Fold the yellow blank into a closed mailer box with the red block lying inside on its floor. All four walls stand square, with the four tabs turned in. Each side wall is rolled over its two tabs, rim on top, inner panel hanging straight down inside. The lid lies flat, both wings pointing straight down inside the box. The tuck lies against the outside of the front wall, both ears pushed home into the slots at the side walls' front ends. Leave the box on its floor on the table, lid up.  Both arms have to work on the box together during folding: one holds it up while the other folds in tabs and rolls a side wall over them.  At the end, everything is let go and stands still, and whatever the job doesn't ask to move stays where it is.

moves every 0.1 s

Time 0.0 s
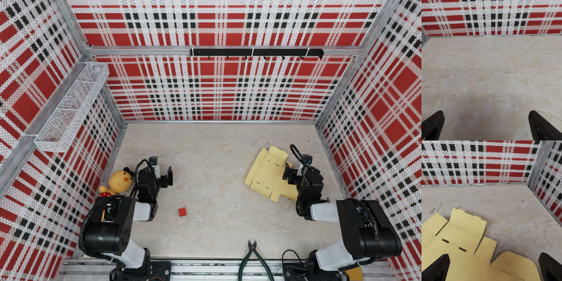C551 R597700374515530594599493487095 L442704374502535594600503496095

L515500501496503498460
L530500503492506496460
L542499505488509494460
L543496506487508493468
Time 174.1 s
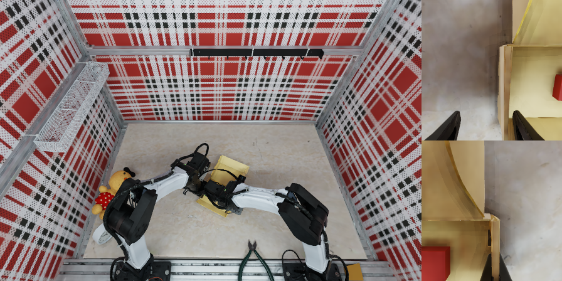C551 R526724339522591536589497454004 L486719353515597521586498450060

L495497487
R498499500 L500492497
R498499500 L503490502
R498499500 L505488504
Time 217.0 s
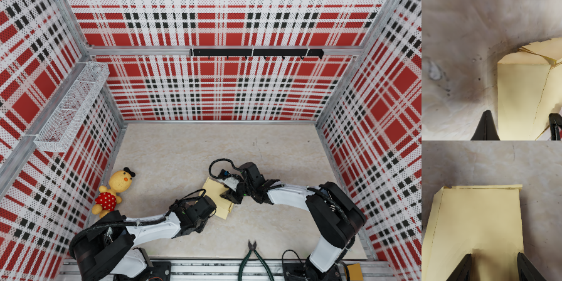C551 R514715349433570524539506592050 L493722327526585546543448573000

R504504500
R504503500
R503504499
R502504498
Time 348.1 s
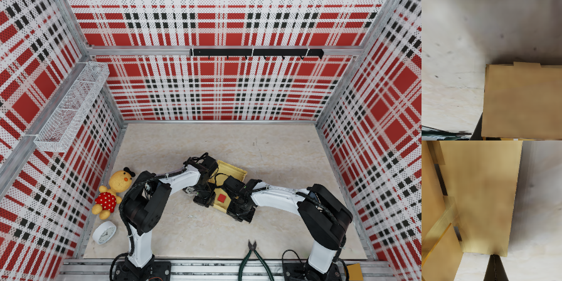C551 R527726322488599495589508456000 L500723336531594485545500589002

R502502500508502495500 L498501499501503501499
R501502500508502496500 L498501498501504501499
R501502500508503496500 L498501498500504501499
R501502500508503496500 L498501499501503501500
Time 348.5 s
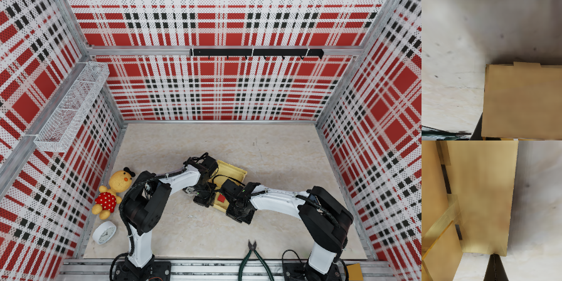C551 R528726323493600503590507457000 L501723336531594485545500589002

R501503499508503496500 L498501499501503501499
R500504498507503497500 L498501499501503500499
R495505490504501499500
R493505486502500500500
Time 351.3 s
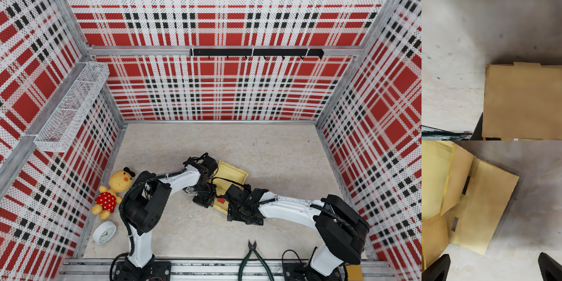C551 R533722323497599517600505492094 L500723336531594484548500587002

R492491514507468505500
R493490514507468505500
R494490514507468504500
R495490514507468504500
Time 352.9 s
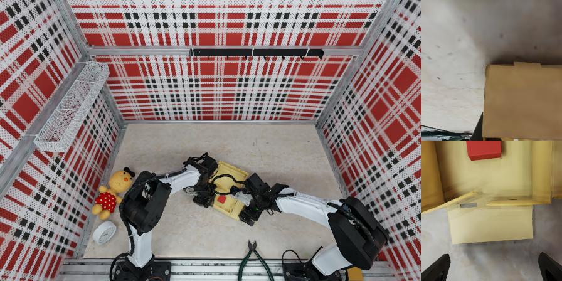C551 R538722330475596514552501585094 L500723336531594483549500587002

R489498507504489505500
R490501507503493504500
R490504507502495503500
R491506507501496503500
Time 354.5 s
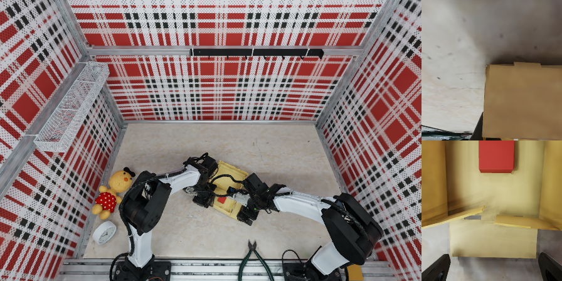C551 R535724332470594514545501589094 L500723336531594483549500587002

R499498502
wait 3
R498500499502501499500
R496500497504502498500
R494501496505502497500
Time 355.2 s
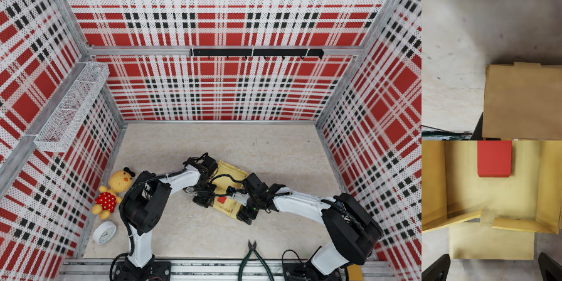C551 R534723333470594516545499589094 L500723336531594483549500587002

R494501495506503497500
R498503497505504497500
R503504498503504498500
R506505498501504498500
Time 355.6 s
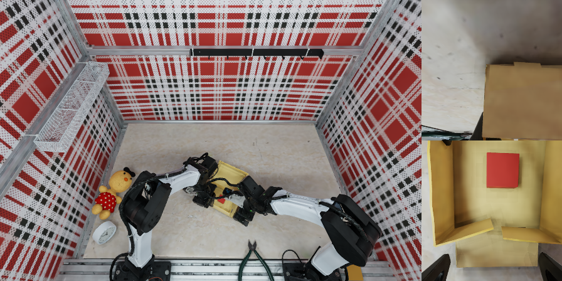C551 R531723332471594520545495589094 L500723336531594483549500587002

R507506497500503498500
R506507496500503498500
R506508496
R507509495
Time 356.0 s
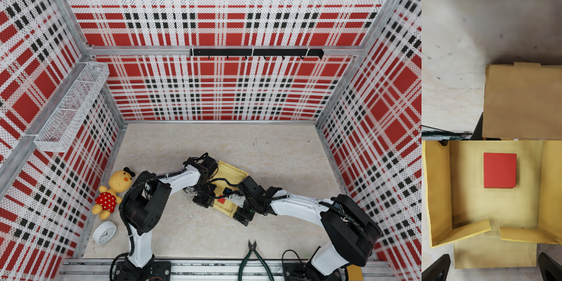C551 R531723333471593521545494589094 L500723336531594483549500587002

R507509495
R507509495
R506508495
R506508495
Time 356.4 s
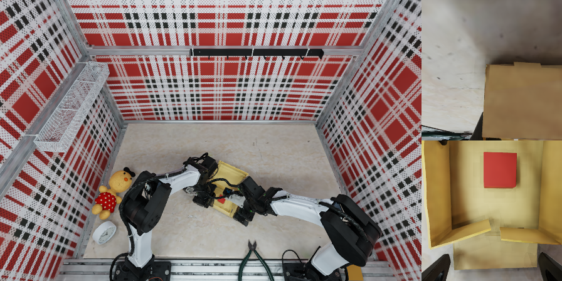C551 R531723333471593521545494589094 L500723336531594483549500587002

R507508495499502498500
R507508494499502498500
R506506495
R503503498
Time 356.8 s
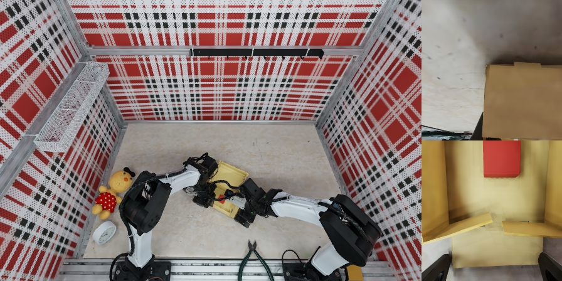C551 R533725331473594520547494588094 L500723336531594483549500587002

hold
hold
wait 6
R499500499
R499501499
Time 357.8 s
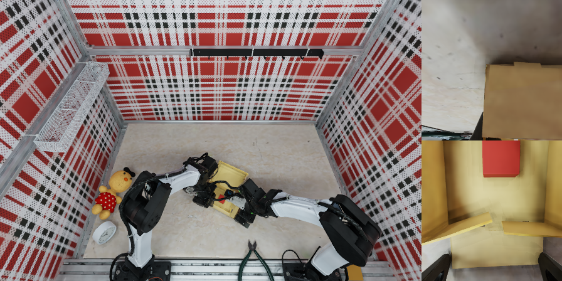C551 R533725331473594521547494588094 L500723336531594483549500587002

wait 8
R501501501
R502501502
R502501502
R502501502
R502501503
R503501503
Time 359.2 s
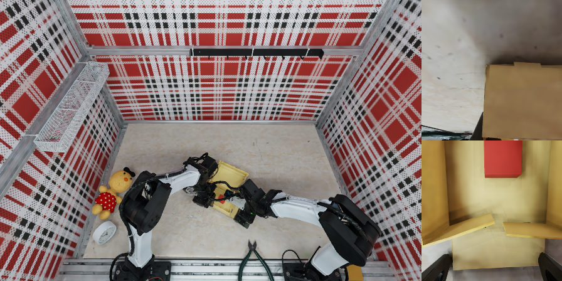C551 R533726331473594521547494588094 L500723336531594483549500587002

R504501504
R504500504
R503500503
R502500503
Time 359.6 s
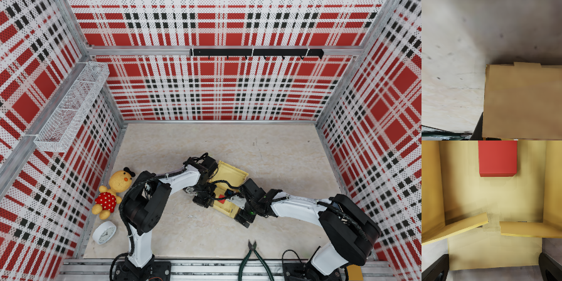C551 R533726332473594521548494588094 L500723336531594483549500587002

R502500502
R502500502
R502500502
hold
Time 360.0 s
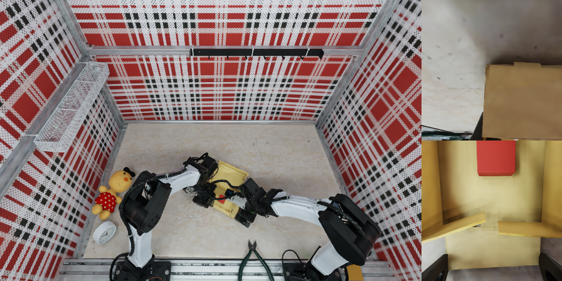C551 R534726332473594521547494588094 L500723336531594483549500587002

hold
hold
hold
hold
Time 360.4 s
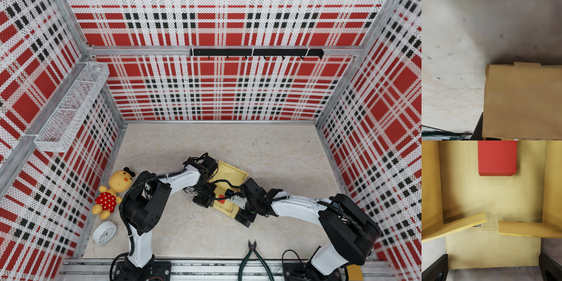C551 R534726332473594521546494588094 L500723336531594483549500587002

R501500502
R502500503
R502500503
R502499504
R503499505
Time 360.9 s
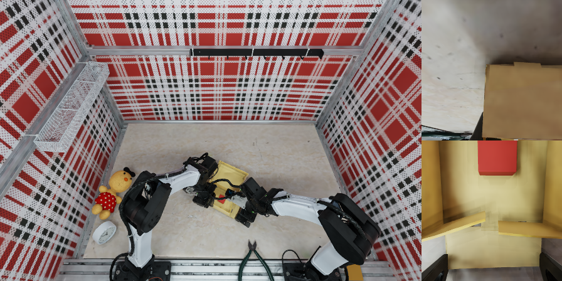C551 R534726332472594519546496589094 L500723336531594483549500587002

R503499505
R504499506
R504499506
R503499506
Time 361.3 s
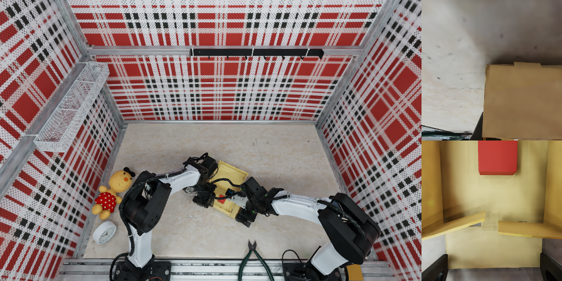C551 R534726332471594519546497589094 L500723336531594483549500587002

R503499506
R503498506502501498500
R503498506502501498500
R503498506
R503499505
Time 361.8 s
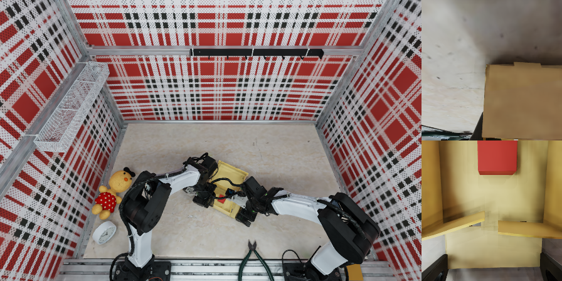C551 R534726333471594518546496589094 L500723336531594484548500588002

R503499504
R502499504
R502499504
R502499503
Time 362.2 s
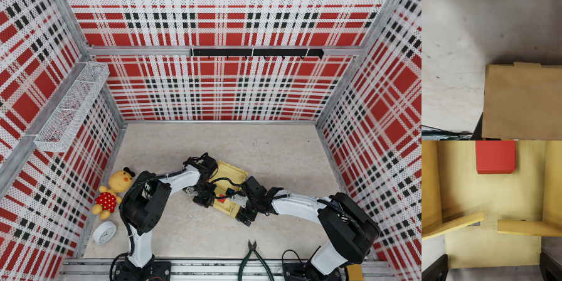C551 R534726333472594519546496589095 L500723336531594484547500588002

R501499502
R501499502
R501499502
R501499502
R501498502
R501497501
R501497501
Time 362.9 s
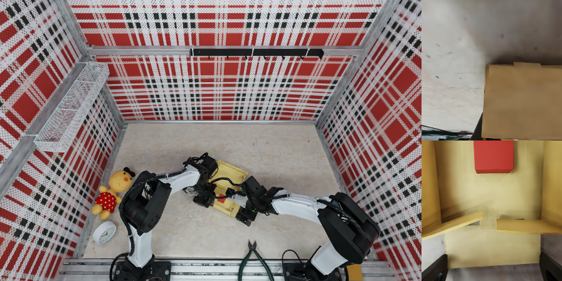C551 R534726333473594520546495589095 L500723336531594484546500589002

R501496500
R501496500
R501495500
R501494500 L498501499
R501494499 L498501499
R501494499 L498501499
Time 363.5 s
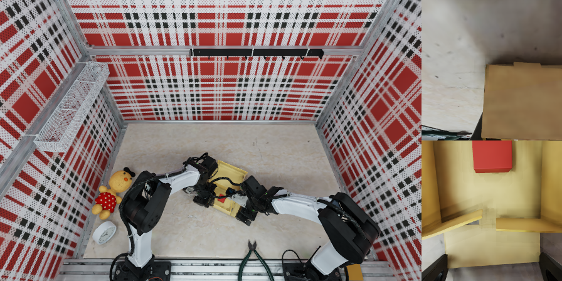C551 R535726334473594520546494588095 L500723336531594484546500589002

R501494499 L498501499
R501494499 L498501499
R501494499 L498500499
R501494499 L498501499
R501495499 L498501499501503501500
R500497499 L498501499501503501500
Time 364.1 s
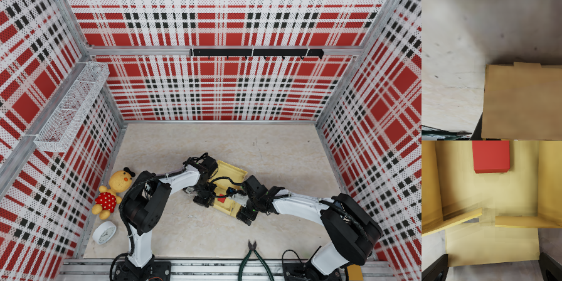C551 R535725334473594520547494588095 L501723336531594484545500589002

L498501499501503501500
L498501499501503501499
L498501499501503501500
L498501499501503501500
L498501499501503501500
L498501499501503501500
L498501499501503501500
R500500500501500502500 L498501499501503501500
R500500500501500503500 L498501499501503501500
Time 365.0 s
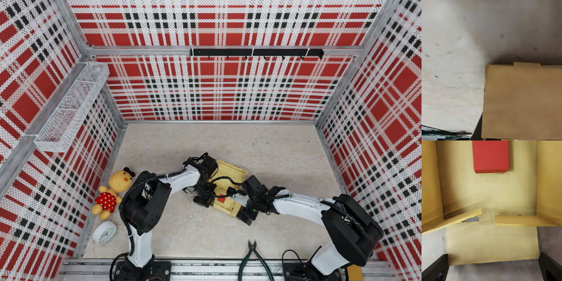C551 R535724334473594521547494588095 L501723336531594484545500589002

R501500500502500504500 L498501499501503501500
R501501500502500504500 L498501499501503501500
R501503500502500504500 L498501499501503501500
R501503500501500504500 L498501499501503501500
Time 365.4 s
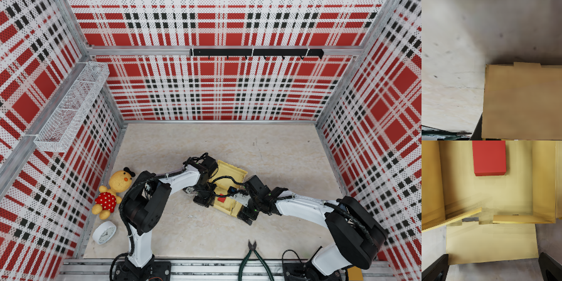C551 R535723334470593522547494588095 L501723336532594484545500589002

R502504500501500504500 L498501499501503501500
R502504500501500504500 L497501499500503501500
R501503499502500504500 L497501499500503501500
R501503499502500504500 L497501498500503502500
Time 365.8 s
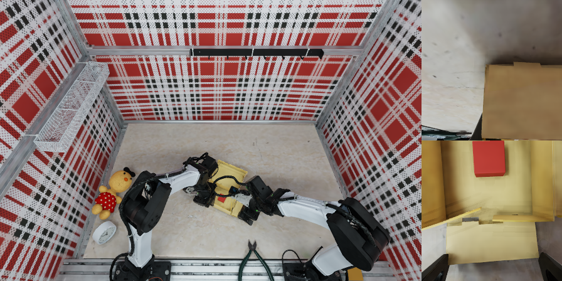C551 R535723334467591524547494588095 L501723336532594485545499589002

R501503499502500504500 L497501498500503502500
R501504499502500504500 L497501498500503502500
R501504499502500503500 L497501498500503502500
R501504499502500503500 L497501498500503502500
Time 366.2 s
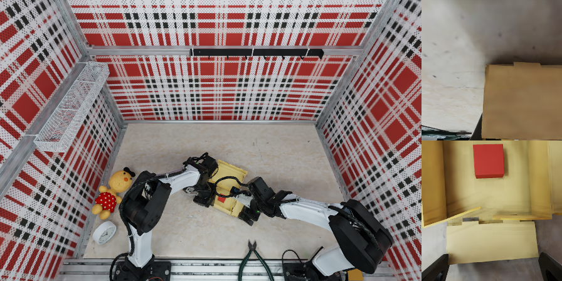C551 R536723334464590526547494588095 L501723336532594485545499589002

R502504499502500504500 L497501498500503502500
R502504499501499503500 L497501498500503502500
R501504499 L497501498500503502500
R501504499 L497501498500503502500
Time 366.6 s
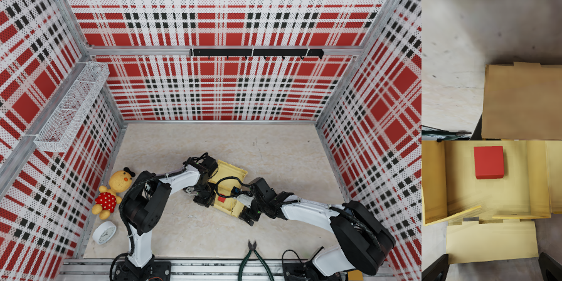C551 R536723334462589526547494588095 L501723336532594485545499589002

R501504499 L497501498500503502500
R501504499 L497501498500503502500
R501504499 L497501498500503502500
R501504499 L497501498500503502500
R501504499 L497501498500503502500
R501504499 L497501498500503502500
R501504499 L497501498500503502500
R501504498 L497501498500503502500
R501504499 L497501498500503502500
R501504498501500502500 L497501498500503502500
R501504499501500503500 L497501498500503502500
R501504499502500504500 L496501498500503502500
R501504499502500504500 L497501498500503502500
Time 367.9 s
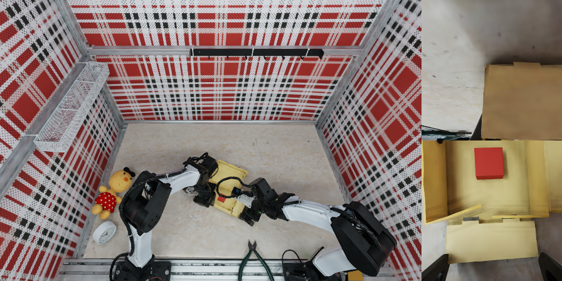C551 R536723334460588527547494588095 L501723336532593485545499589002

R501504499502500505500 L497501498500503502500
R501504499502500505500 L496501498500503502500
R501504499502500505500 L497501498500503502500
R501504499502500504500 L497501498500503502500
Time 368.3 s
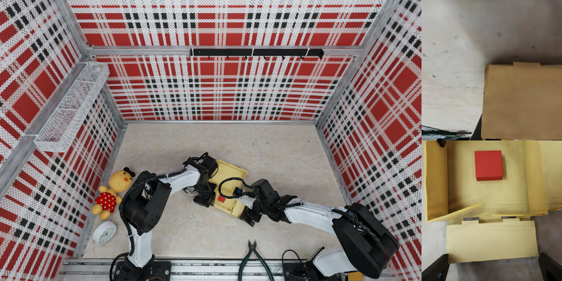C551 R536723334457585529548494588095 L501723336532593485545499589002

R501504499502500504500 L497501498500503502500
R501504499502500504500 L496501498500503502500
R501504499502500505500 L497501498500503502500
R501503499502500505500 L497501498500503502500
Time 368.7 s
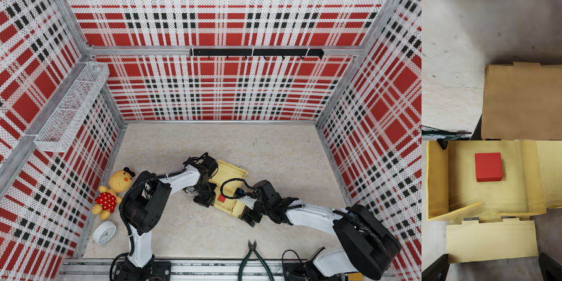C551 R536723334454583531548494588095 L501723336532593485545499589002

R501503499503500505500 L497501498500503502500
R501503499503500505500 L497501498500503502500
R500503500503500505500 L496501498500503502500
R500503500503500505500 L496501498500503502500
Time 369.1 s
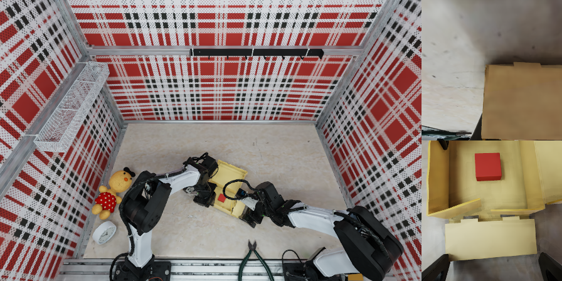C551 R538724334453581533549493587095 L501723336532594484546499589002

R499502500503500505500 L497501498500503502500
R493501496502497507500 L497501500
R488500491500495509500 L498501501
R487500490500494510500 L498501501
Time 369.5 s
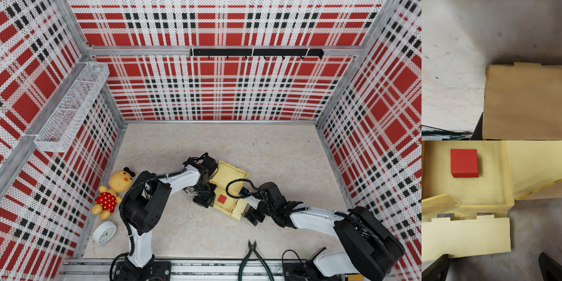C551 R541724337455580539553489584095 L500723336531594483549499587002

R486500489500494511500 L498501501
R485500487499493511500 L498501501
R484500487499493511500 L499500501
R483499487499493512500 L499501501
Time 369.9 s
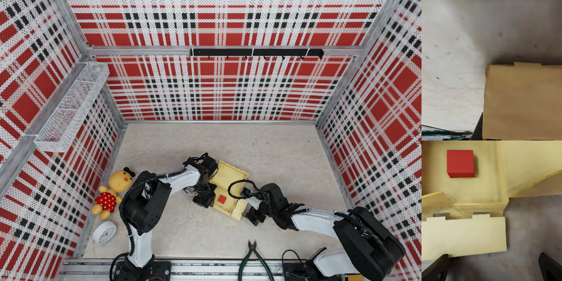C551 R541724337453578542554488583095 L500723336531594483549499587002

R483499487499493511500 L499501502
R483498487498493510500 L499500502
R483498487497493509500 L499500502
R483498487497493509500 L499501502
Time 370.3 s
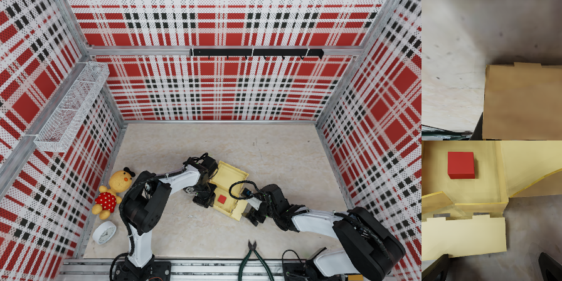C551 R541724337451576543554488584095 L500723336531594483549499587002

R484499487497493508500 L499501502
R486500487497493507500 L499500502
R489501489496495506500 L499501502
R491501491497496504500 L499501502
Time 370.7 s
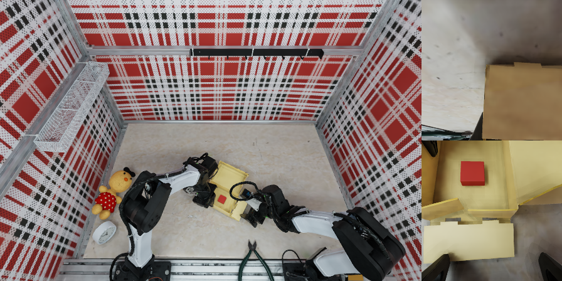C551 R538723336445573540551491586095 L500723336531594483549499587002

R495502493497498502500 L499500502
R498503496 L499500502
R501503498 L499500502
R502504499 L499500502501497502499
